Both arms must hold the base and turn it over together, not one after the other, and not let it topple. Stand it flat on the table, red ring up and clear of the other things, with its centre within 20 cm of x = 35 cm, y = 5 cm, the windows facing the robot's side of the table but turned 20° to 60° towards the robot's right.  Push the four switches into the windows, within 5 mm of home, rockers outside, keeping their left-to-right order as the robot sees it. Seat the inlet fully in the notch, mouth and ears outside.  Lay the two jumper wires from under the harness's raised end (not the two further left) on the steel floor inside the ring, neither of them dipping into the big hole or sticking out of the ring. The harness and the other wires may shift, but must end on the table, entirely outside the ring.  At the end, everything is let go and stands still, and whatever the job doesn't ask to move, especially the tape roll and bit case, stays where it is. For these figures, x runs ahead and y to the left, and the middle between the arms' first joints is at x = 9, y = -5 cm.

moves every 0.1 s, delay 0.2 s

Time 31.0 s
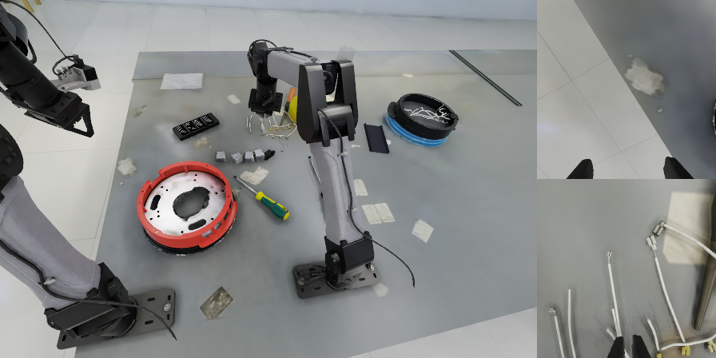C555 R511633411505594535599500487010 L402603349505599515594500466051

R495504519501489500500
R495502518501489500500
R495501513501489499500
R497503504500491499500
R497505499500493499500
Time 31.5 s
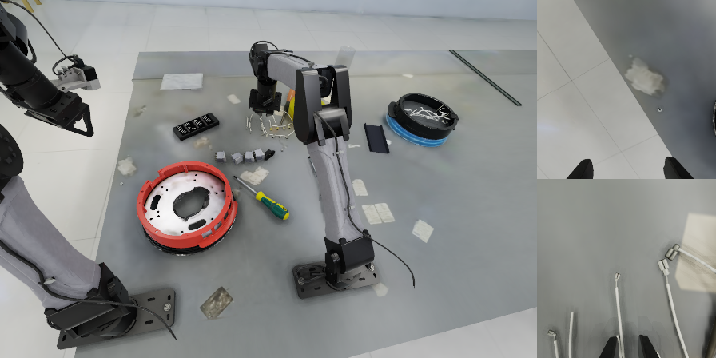C555 R511636416502593536600501493016 L402603349505599515594500466051

R498504499500495499500
R499506497500496499500
R498504497501497499500
R498504497500497499500
R498500497501497499500
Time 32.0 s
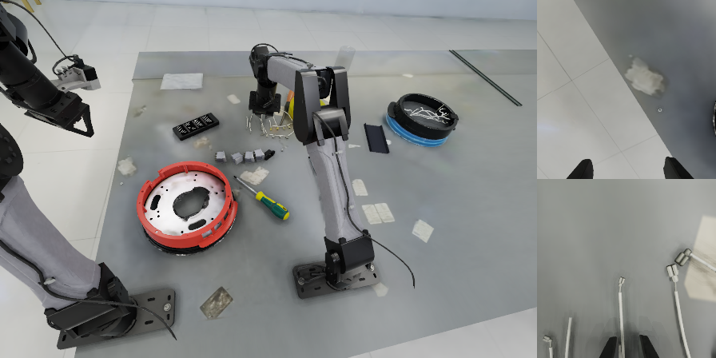C555 R510639416501593536600500497016 L402603349505599515594500466051

R499502494500497499500
R499502494500497499500
R499502494499497499500
R499502494499497499500
R499502494499497498500
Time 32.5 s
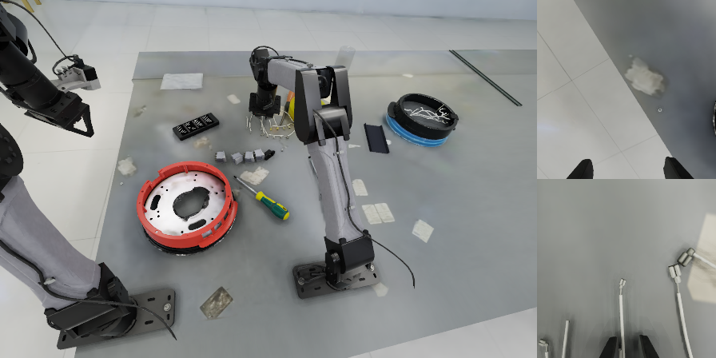C555 R510639416500593537600501497016 L402603349505599515594500466051

R499502494499497498500
R500502494498497498500
R500502494498497498500
R500502494498497498500
R500502494498497499500
R501502494
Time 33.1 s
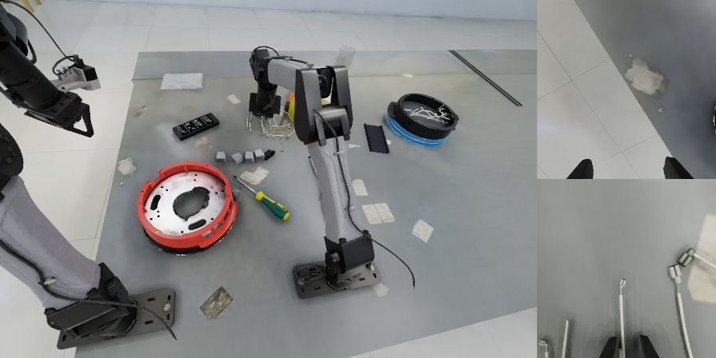C555 R510639416500593538600501497016 L402603349505599515594500466051

R501500494
R500497493
R500498493
R500499493
R500500493
R500501493
R501501493
R501501493
R501501493
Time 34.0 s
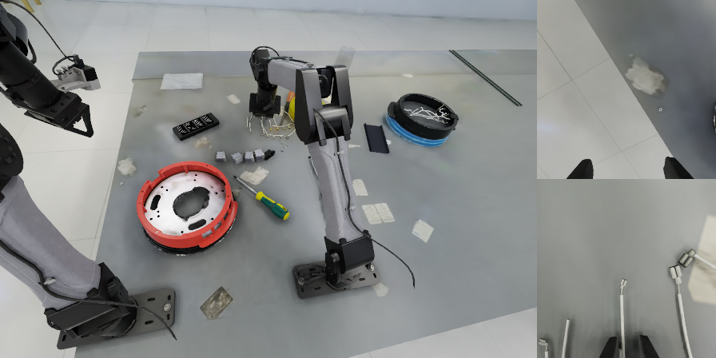C555 R510639416500593538600501498016 L402603349505599515594500466051

R500501493
R500501493
R501501493
R501501493
R501501494
R500500495
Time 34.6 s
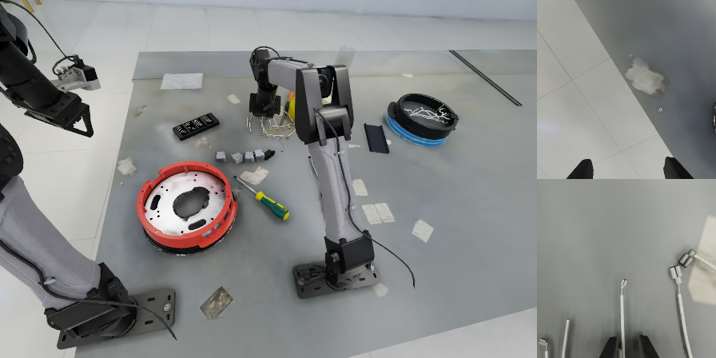C555 R510639416500592538600501499016 L402603349505599515594500466051

R500500495
R500501495
R500501495
R500501495
R500497495
R500493495
R500493497
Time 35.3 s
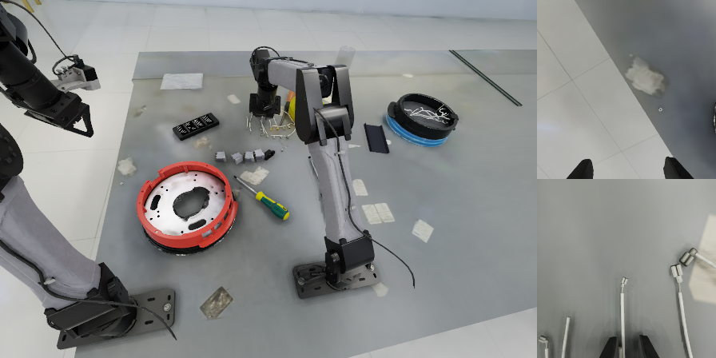C555 R510639415500592538600501499016 L402603349505599515594500466051

R500492500
R499494502
R499495504
R499497504
R499498504
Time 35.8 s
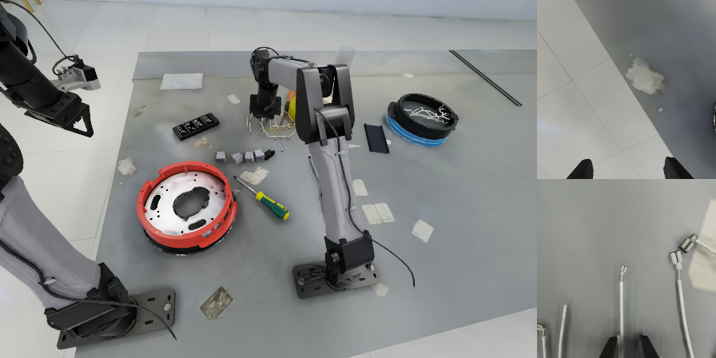C555 R511639413500594535600500500016 L402603349505599515594500466051

R499498504
R498498504
R499498505
R499498505
R499498505
R499498505
R499498505
R498498504
R498498504
R499499503
R498499503
R498499503
R498499503
R498499503
R498499503
R499499503
R500499503
R501499503
R502499503
R502499503
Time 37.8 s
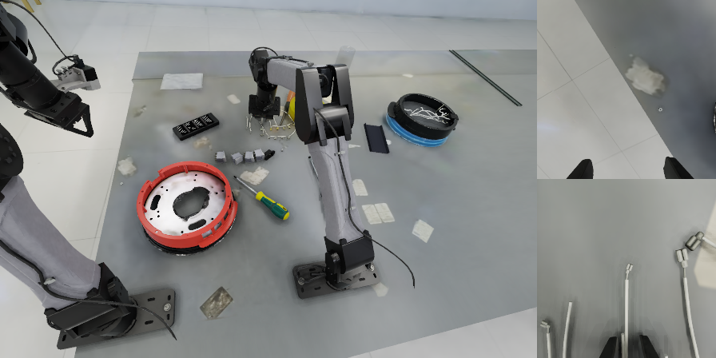C555 R510639413500594535600500500016 L402603349505599515594500466051

R502499502
R502499502
R502499502
R502499501
hold
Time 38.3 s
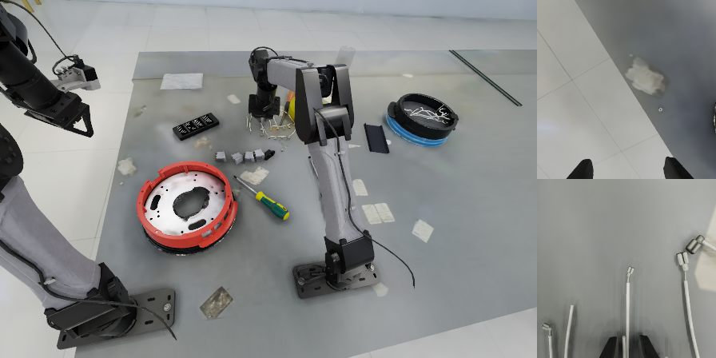C555 R510639413499593535600501500016 L402603349505599515594500466051

R501500501
R501502501
R500502500501500499489
R500502500500500499489
hold
R502501499
R502501499
R502501499
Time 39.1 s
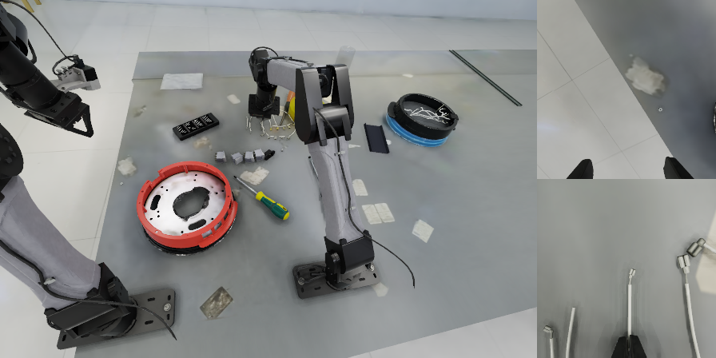C555 R509639414499593536600501500003 L402603349505599515594500466051

R502501499
R502501499
R502501499
R502501499
hold
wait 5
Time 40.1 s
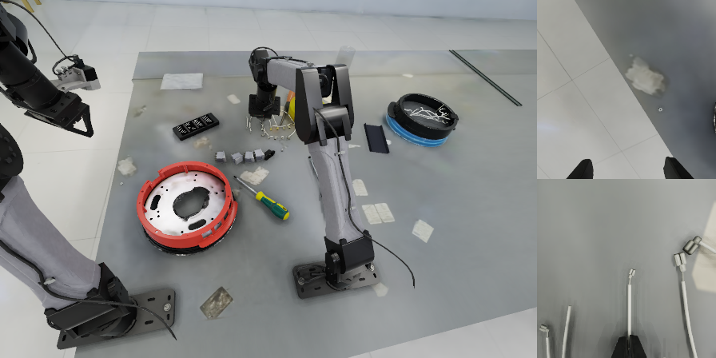C555 R510639413500593536600500500003 L402603349505599515594500466051

hold
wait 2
R499500503
R499499505
R499499508501500501500
R499498508
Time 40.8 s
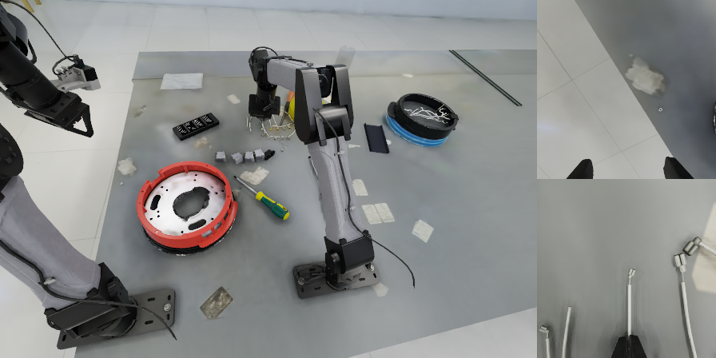C555 R510639414500593536600500500003 L402603349505599515594500466051

R499498510501500500500
R500498512501500500500
R500499512502500500500
R501499511
R502498513502500499500
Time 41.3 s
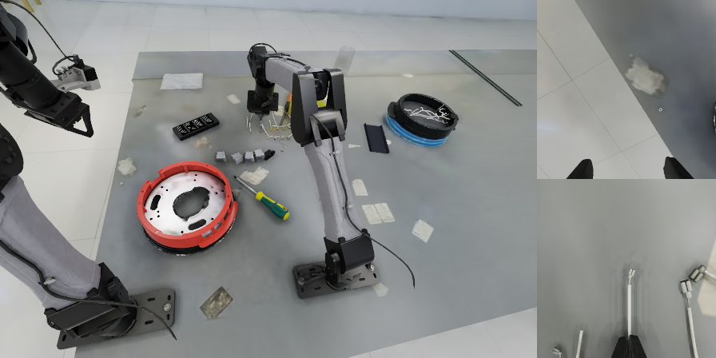C555 R508638419499592538600501500003 L402603349505599515594500466051

R501497516504500499500
R501496516505500499500
R501495516505500499500
R498487513506499499500
R495480509506499499500
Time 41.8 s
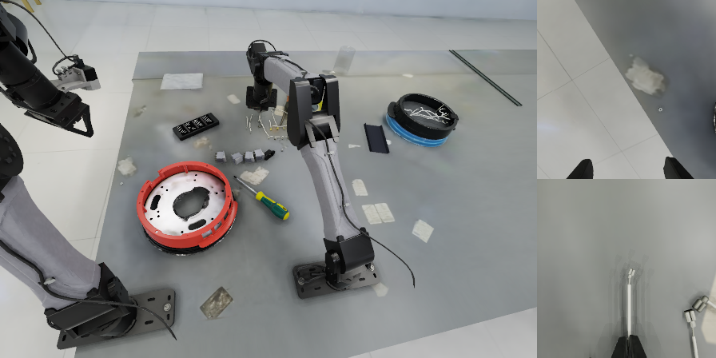C555 R507638424499590543600501499003 L402603349505599515594500466051

R493473502506499499500
R491466500506499499500
R488456492506499500500
R485442487507499500500
R483430479508498501500
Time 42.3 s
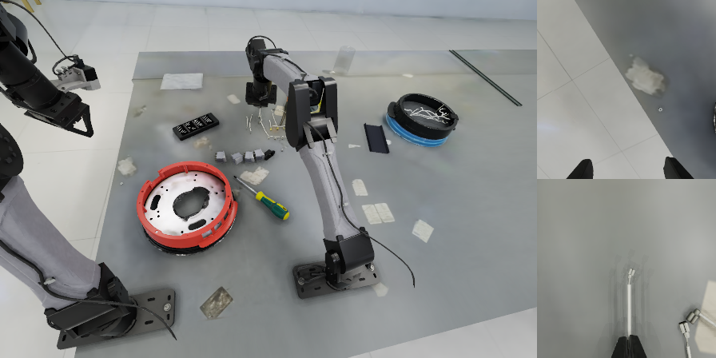C555 R507635427501589546600500498003 L402603349505599515594500466051

R484424473508498502500
R482431457505496502500
R480442445502493502500
R480455442500492502500
R480460448501492503500
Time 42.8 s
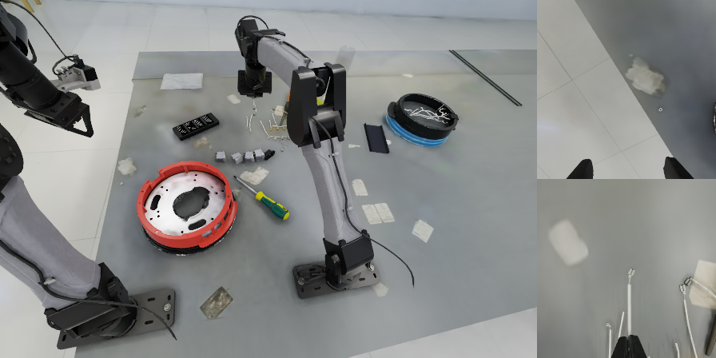C555 R500618417500587549600498504003 L402603349505599515594500466051

R485466462502494503500
R490472472502496503500
R494478483502498503500
R497482488502499503500
R499483490502499503500
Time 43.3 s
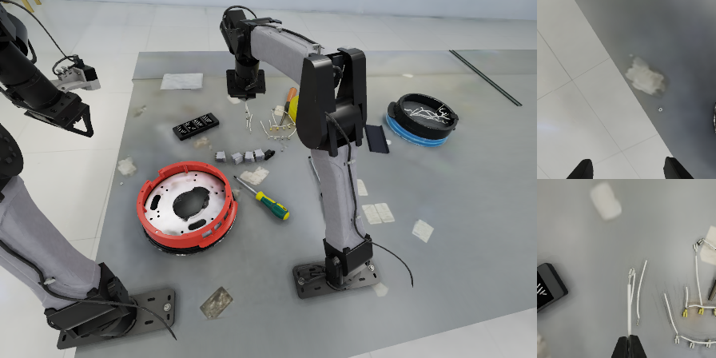C555 R494610401496588547599498513003 L402603349505599515594500466051

R499483491502500503500
R498481492502500504500
R498479493503500504500
R498481493503499504500
R497486495502499503500
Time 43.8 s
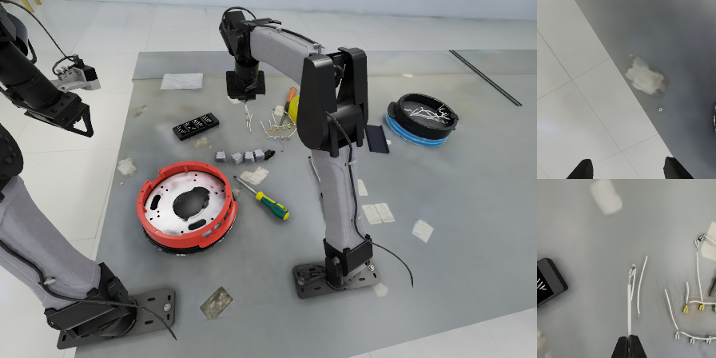C555 R494610400496589546599497513003 L402603349505599515594500466051

R497494498
R496501501
R497503501
R497503502
R498503502
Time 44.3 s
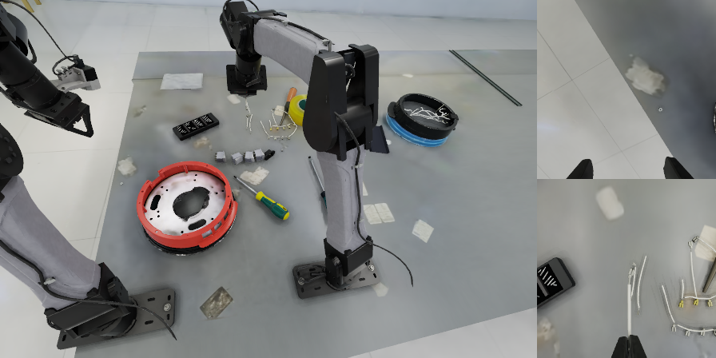C555 R494605398494587549599499513003 L402603349505599515594500466051

R498503502
R499503502
R499503502
R499503502
R499503502
R499503502
R499503502
R499503501
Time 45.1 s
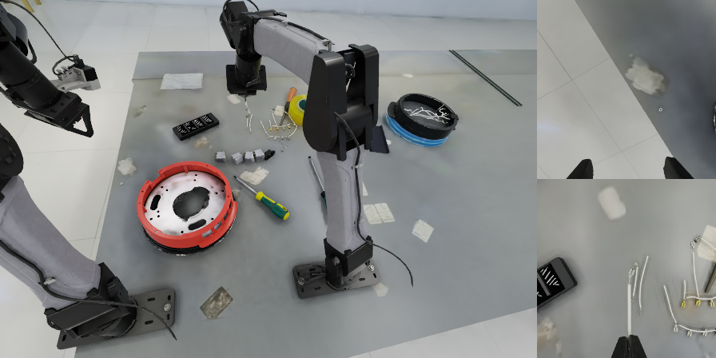C555 R494605398494587549599500514003 L402603349505599515594500466051

R500503501
R500503501
R500503501
R500503501
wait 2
R500498500
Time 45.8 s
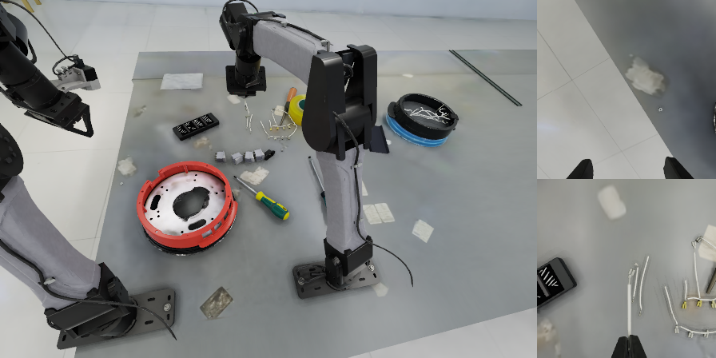C555 R494606399494587548599500513003 L402603349505599515594500466051

R500498500
R498498492500498500500
R496498484500495500500
R491498463499489499500
R487493444499484499500
R481480427501478500500
R477472421503474502500
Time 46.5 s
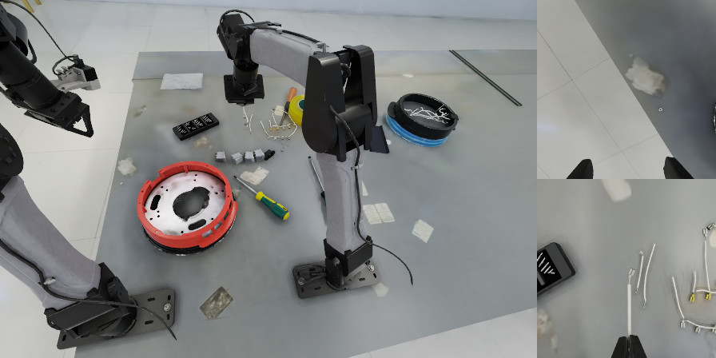C555 R492611393494590544598498518003 L402603349505599515594500466051

R477476418503472502500
R479483417501472501500
R479491417500472500500
R477494417500472500500
R470500420499473500500
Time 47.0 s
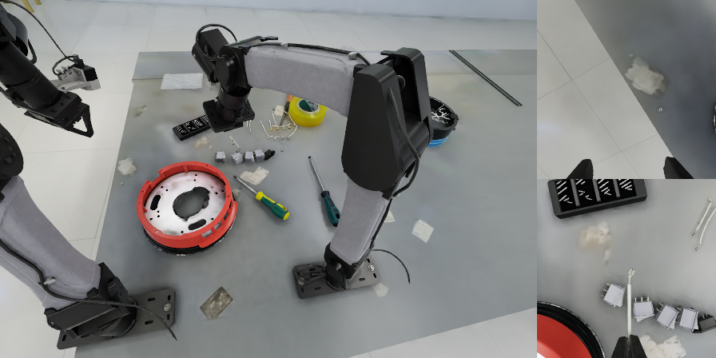C555 R483607364482590539589498545003 L402603349505599515594500466051

R463505425499475500500
R459511431499478500500
R459516436499480499500
R464519446499485499500
R469521456498488498500
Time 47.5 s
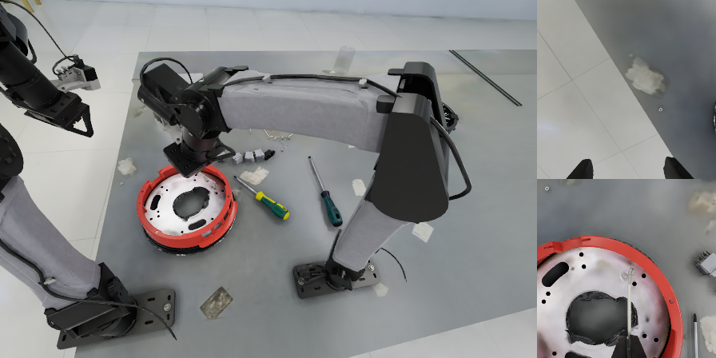C555 R465608329468591528564499576003 L402603349505599515594500466051

R478514471499493499500
R484505482500496500500
R489497492
R494494498
R498495501
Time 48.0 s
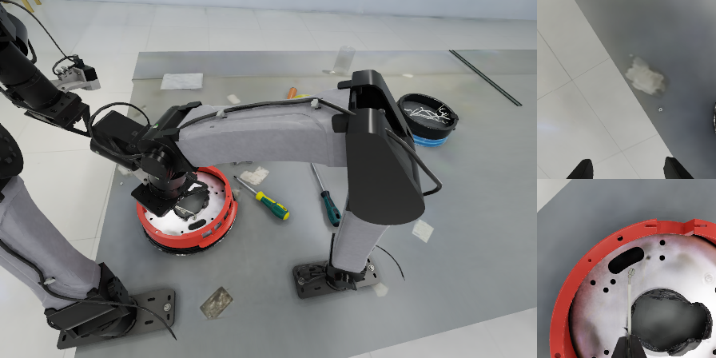C555 R454616313468592521551499586003 L402603349505599515594500466051

R500497501
R500497501
R500497501
R500497501
R500497501
R500497501
R500498501
R501498500
hold
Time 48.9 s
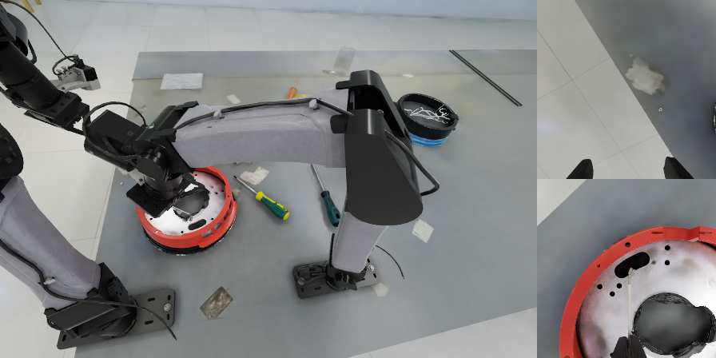C555 R453615312467592521551499586003 L402603349505599515594500466051

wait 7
R501506500500499500500
R502513499500498500500
R502522498
R503531498
R500532495
R496529493
R496524494
R497526492
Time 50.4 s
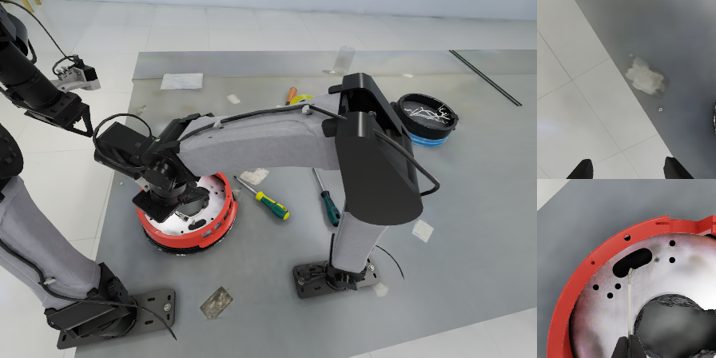C555 R453620312466592521551500586003 L402603349505599515594500466051

R499527493
R500527492499499497500
R501527494499500497500
R503527496500500497500
R503525497500500497500
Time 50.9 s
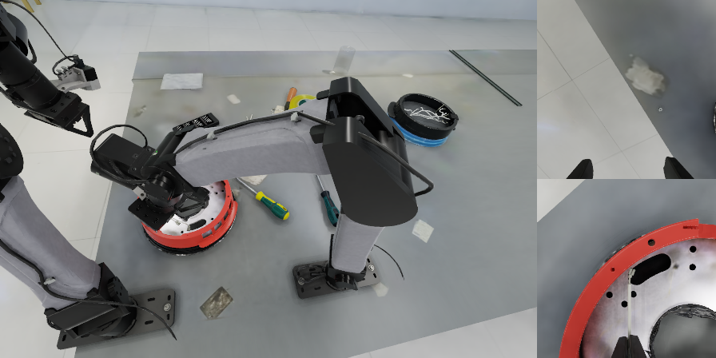C555 R451623309463591520550501587003 L402603349505599515594500466051

R504526497500500496500
R504526498500500496500
R505524499500500496500
R506523499500500496500
R506520499500500496500
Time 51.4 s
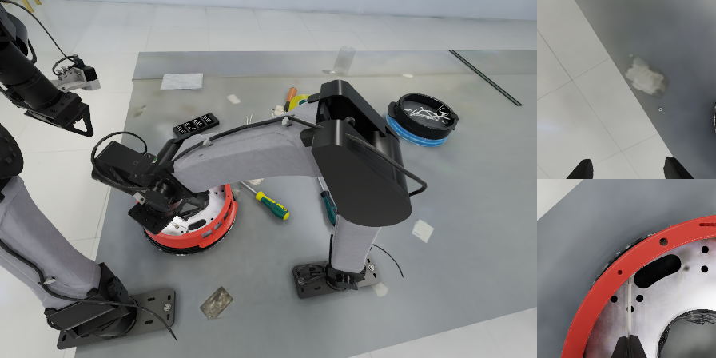C555 R450626308463591520549501587003 L402603349505599515594500466051

R506519499500500496500
R507520499500500496500
R507520499500500496500
R506517499500500496500
R503509500
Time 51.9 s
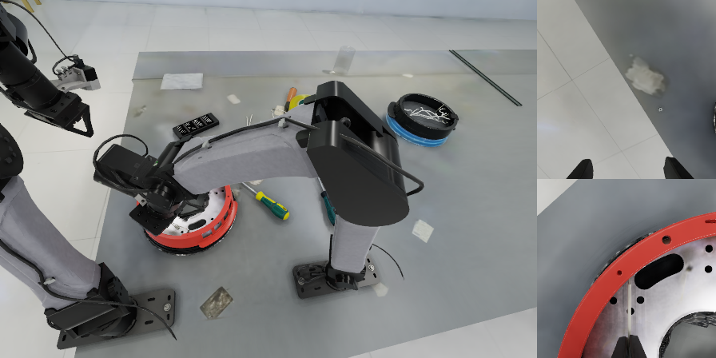C555 R450628308463591520550501587003 L402603349505599515594500466051

hold
hold
hold
hold
hold
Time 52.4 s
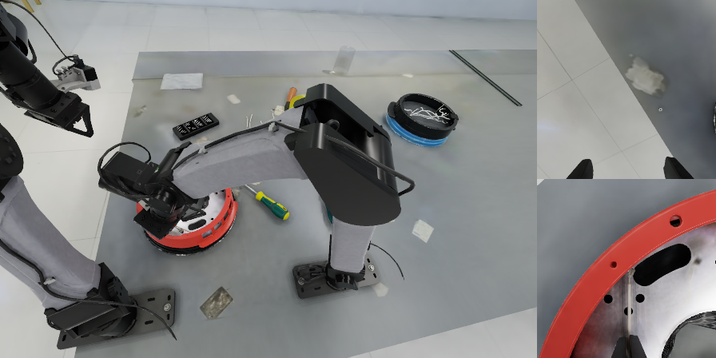C555 R451631308465592520550500587003 L402603349505599515594500466051

R501500500500500499512
R501500500500500499512
R501500500500500500508
hold
R503494498
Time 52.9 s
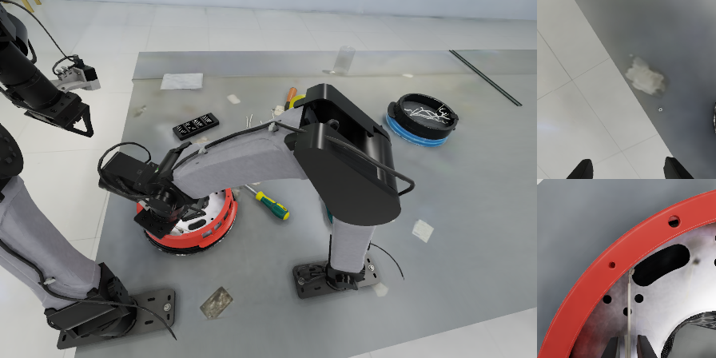C555 R451631308465592520550500587014 L402603349505599515594500466051

R503487498
R505480497 L508502501501503499500
R506473497 L515503503501507498500
R506460500 L534508506502516495500
R504448503 L552510510504525493500
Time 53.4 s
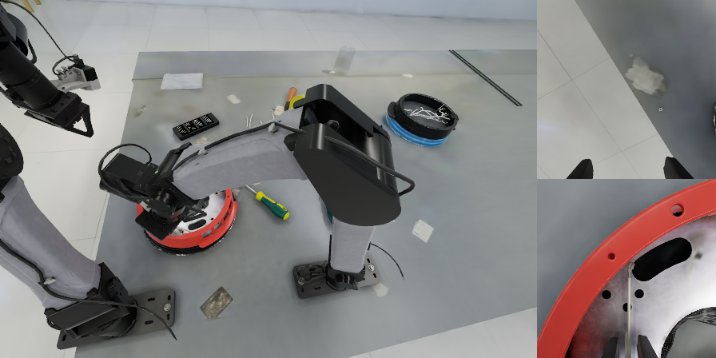C555 R453632308467592520549499587015 L402603349505599515594500466051

R509429511500500504500 L572513515506534490500
R517417518500500505500 L581511519509539489500
R545432523496500511500 L585509521511542488500
R569452524491499517500 L587510520512543487500
R587476519487496520523 L586513520511543486500
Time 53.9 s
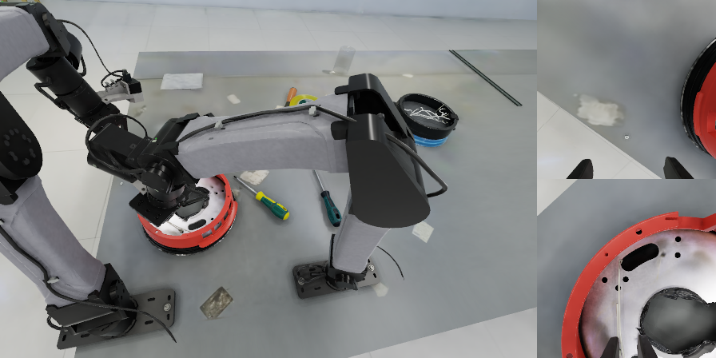C555 R455615311465591521551499586015 L424610352518598510577492437051

R581486514487493524523 L586519519509543485500
R568487510488490528512 L579532519507539486500
R562485508490488531500 L573538522507536487500
R550483504492486530500 L559535523508529488500
R542484497493484528500 L549531523509524489500
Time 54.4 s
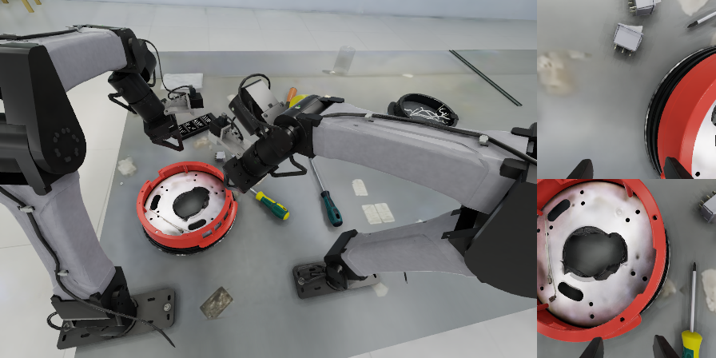C555 R494610325450585515559521578037 L456618357536593501533488406051

R524485488495482523500 L536521518508517491500
R513486483496483520500 L527513515507513492500
R500487481497485515500 L519504511506509494500
R494485483499489513500 L513500508505506495500
R492484487500492511500 L510499505503504495500
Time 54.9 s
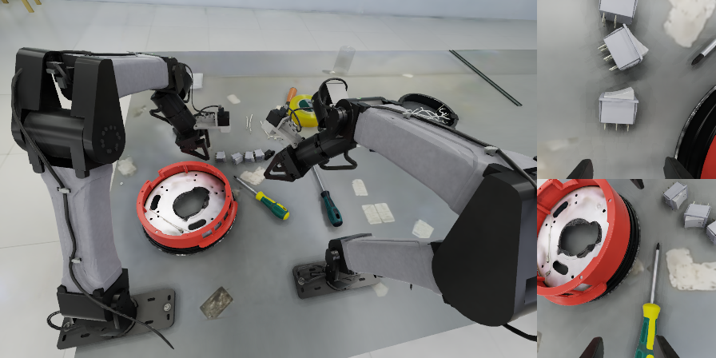C555 R512609330433574507549538578037 L470631362542591495509491401051

R493485490499494509500 L510499504502503495500
R494486491499496508500 L510499503502503496500
R494486492499497508500 L509499503502502496500
R494487495499498507500 L508500502501502497500
R495488497500498506500 L506500501
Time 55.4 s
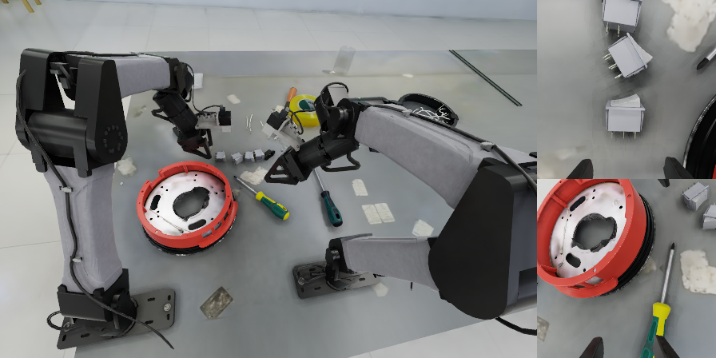C555 R512609328429571502542540581037 L471630364544590496506493400051

R497490499501499505500 L503500501
R498492501501500503500
R499495501
R499497501
hold
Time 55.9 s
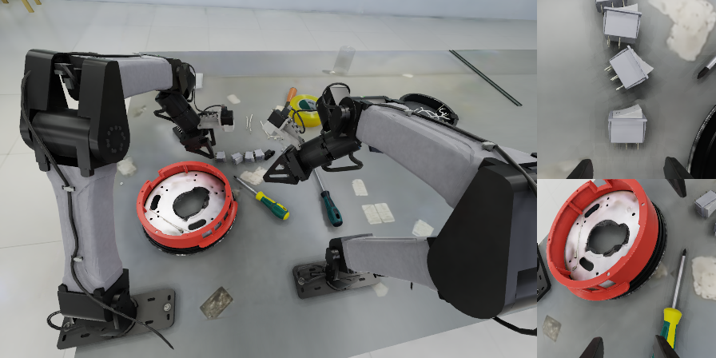C555 R511606326425567499538544581037 L473630364546589496504494400051

hold
hold
hold
L502504499503501500500
L505509499506503500500
L507513499505502500500
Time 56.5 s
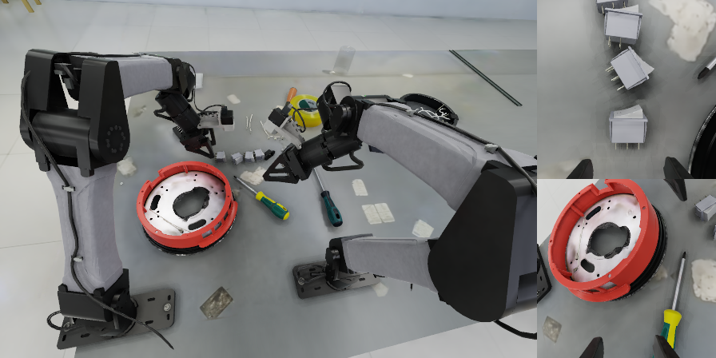C555 R511605327425566500538543582037 L473630364546589497504494400051

L508511499504502500500
L506505502505501500500
L504506501503500501500
L503508498
L504508499
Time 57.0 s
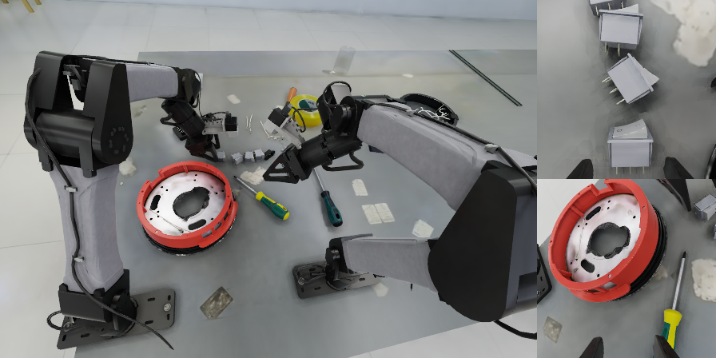C555 R511605327425566500538543582037 L476635365546589499501498400051

L503510497
L502511496
L500511496
L498509496498498501500
L498508496498498501500
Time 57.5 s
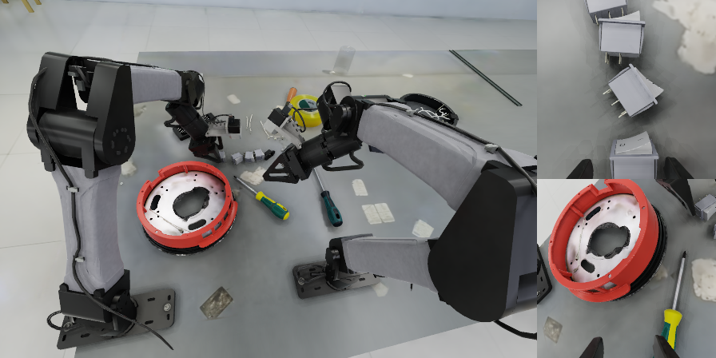C555 R511605327425566500538543581037 L478636365547588500499501400051

L497508495498498501500
L497508495498498501500
L497509495498498501500
L498506496498498501500
L498503499
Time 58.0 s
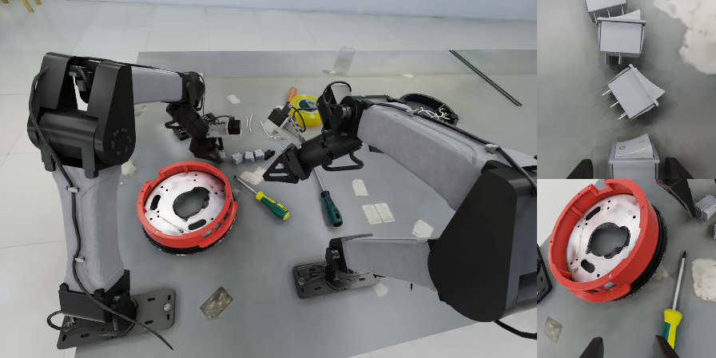C555 R511605327425566500538543581037 L478637365547588501499501400051

hold
hold
L498501499
hold
hold
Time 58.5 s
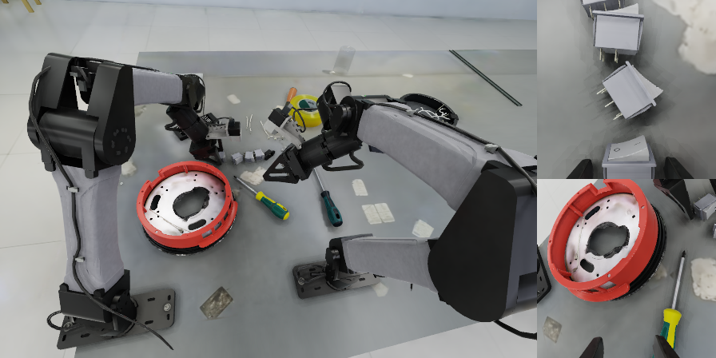C555 R511606327425566500539543581037 L478638364547589500501499400051

hold
hold
L499499501500500501466
L499499501500500500466
L500499501500500500481
L500499500500500500492
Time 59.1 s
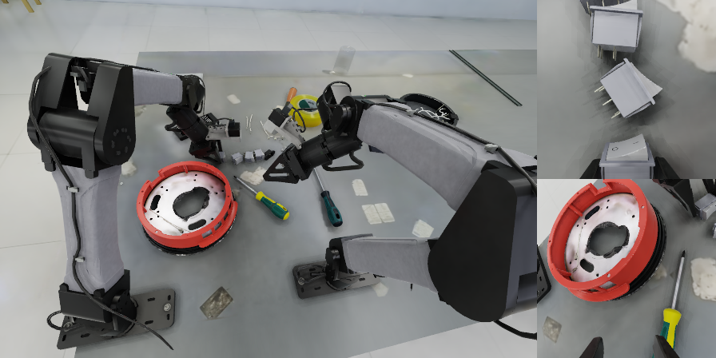C555 R511606327425567500539543581037 L478638364546589500501499400032

L500499500500500500492
L500499500500500500492
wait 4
L499497500
L498495500
L497491500
L496487500
L496480500503500499490
L496473501505500498490
R498501502 L492463501513502498490
R496501504 L488452500520504497490
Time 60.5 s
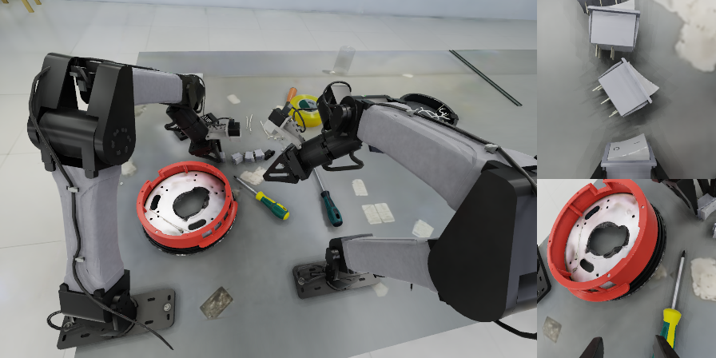C555 R511606327425567500539543581037 L477638364546589499501498400026

R491502508 L486445499530508496490
R486503513 L488444504539511495490
R480504520 L491447506545513495490
R477505527 L494448508549514494490
R475502530 L498449510551515494490
